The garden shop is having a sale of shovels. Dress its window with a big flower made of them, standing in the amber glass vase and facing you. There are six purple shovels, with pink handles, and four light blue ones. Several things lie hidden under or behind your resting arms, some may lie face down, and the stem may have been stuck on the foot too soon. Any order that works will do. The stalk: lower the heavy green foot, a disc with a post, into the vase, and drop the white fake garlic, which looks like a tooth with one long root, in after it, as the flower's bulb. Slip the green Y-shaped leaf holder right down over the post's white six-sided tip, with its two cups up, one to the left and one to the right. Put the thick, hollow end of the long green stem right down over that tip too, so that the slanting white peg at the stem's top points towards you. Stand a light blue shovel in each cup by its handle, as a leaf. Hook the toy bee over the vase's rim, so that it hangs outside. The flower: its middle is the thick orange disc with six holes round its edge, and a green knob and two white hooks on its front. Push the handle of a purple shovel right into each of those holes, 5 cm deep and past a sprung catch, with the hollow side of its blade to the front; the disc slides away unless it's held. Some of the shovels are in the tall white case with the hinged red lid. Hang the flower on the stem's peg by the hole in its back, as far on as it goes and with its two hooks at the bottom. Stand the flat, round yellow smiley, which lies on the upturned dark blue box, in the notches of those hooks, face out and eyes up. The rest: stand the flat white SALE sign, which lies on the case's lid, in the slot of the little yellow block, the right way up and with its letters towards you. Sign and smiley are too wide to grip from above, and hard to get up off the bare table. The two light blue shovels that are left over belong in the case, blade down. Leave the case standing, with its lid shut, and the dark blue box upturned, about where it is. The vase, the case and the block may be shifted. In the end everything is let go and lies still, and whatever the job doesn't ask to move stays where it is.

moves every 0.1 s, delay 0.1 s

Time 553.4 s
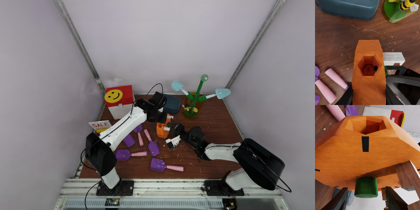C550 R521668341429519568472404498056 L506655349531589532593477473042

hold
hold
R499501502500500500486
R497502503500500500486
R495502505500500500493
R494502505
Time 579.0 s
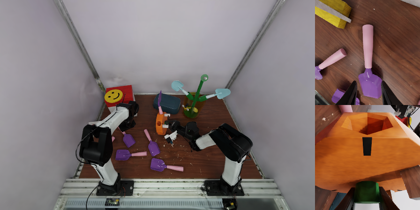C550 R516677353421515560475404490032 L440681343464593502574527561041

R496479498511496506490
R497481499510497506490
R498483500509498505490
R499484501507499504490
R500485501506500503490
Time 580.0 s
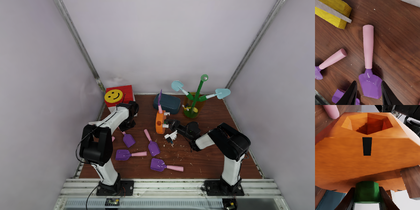C550 R515672352418504557481404479032 L440681343464593502574527561041

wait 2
L497510499499499499500
L494519499
L492527499
L494527502501500498500
L496522506502501497500
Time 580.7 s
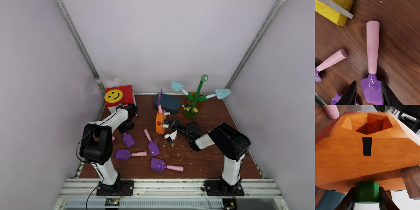C550 R515672352418504557481404479032 L437686341464593498573530562041

L498517508503501497500
L500513508503501497500
L501511507503501497500
L502510506502501497500
L501510505502501498500
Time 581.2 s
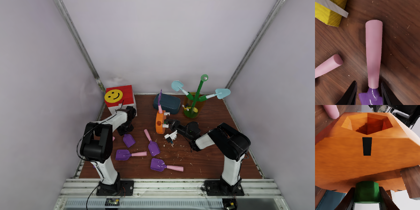C550 R515672352418504557481404479032 L435693341464593499573529562041

L501510504
L501510504
L501508504
L501505505
L502503504
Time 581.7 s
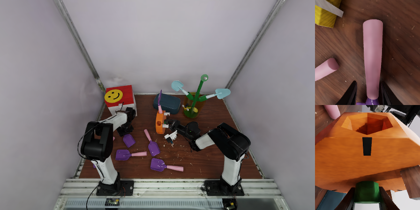C550 R515672352418504557481404480032 L434696341464593499574528562041

L503502503
L503501503
L503501502
L503501502
L503501502
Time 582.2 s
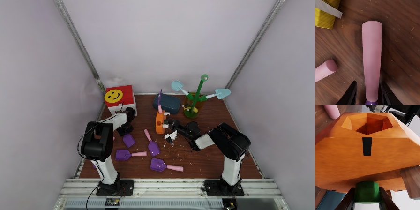C550 R515672352418504557481404480032 L434697342465594500574528562041

L502501501
L502500501
hold
L501500500500500499460
L500500500500500499460
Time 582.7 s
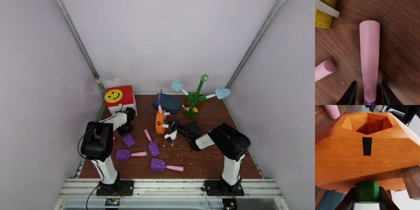C550 R515672352418504557481404480032 L434697342466594501574527562030

L500499500500500500481
L500499500500500500483
L500499500500500500483
L500499500500500500483
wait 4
L500486499
L500473498
L503453489500500499490
L506435481502499498490
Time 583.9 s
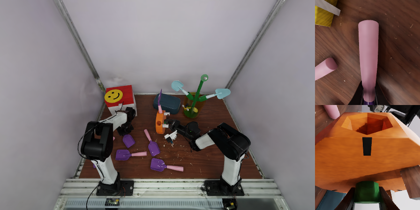C550 R515672352418504557481404480032 L434697341466594499574528561018

L515426468503499493490
L522427458502497489490
L536436454499496480490
L546443455497495474490
L554449463495495468490
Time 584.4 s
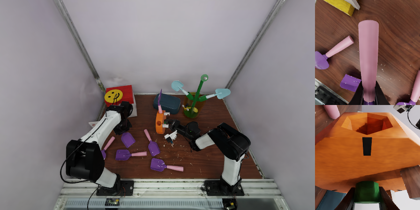C550 R515672352418504557481404480032 L441670332479598504577514563018

L560453468495495464490
L562454476495495462490
L564454480495495461490
L563450486495496460490
L563447489495497460490
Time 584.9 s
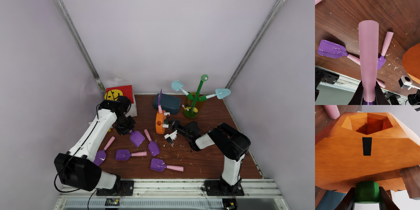C550 R515672352418504557481404480032 L461655324521598500573484566018

L561444492495498459490
L559444493494500459490
L556444493493501459490
L553443493492502458490
L548445493492504458490
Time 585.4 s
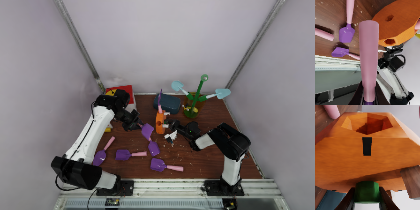C550 R515672352418504557481404480032 L481637323562578497558456568018

L545445494493505457490
L538458496494505460490
L532471495495506462490
L523499494496506470490
L517515492500505476490
